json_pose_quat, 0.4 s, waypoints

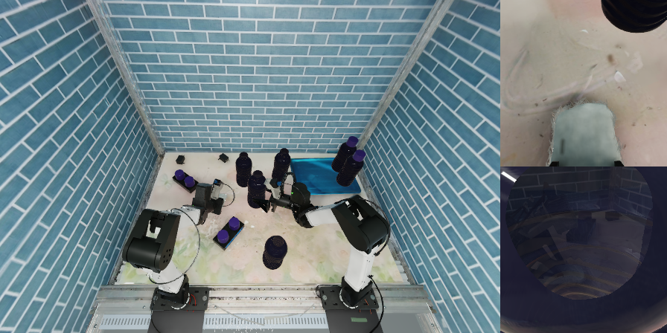R 368 17 132, 39 91 -14, 92 -40 -1, 74. L 387 200 39, 65 -27 -71, -36 -93 2, 34. Camera -115 70 882, 65 -2 -76, -1 -100 2
{"right": {"position": [0.368, 0.017, 0.132], "rotation": [0.363, -0.632, -0.411, -0.547], "gripper": 0.074}, "left": {"position": [0.387, 0.200, 0.039], "rotation": [0.080, 0.911, -0.166, 0.369], "gripper": 0.034}}

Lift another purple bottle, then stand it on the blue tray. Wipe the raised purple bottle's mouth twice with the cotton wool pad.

{"right": {"position": [0.367, 0.017, 0.132], "rotation": [0.363, -0.631, -0.410, -0.550], "gripper": 0.034}, "left": {"position": [0.405, 0.196, 0.025], "rotation": [0.084, 0.885, -0.175, 0.422], "gripper": 0.000}}
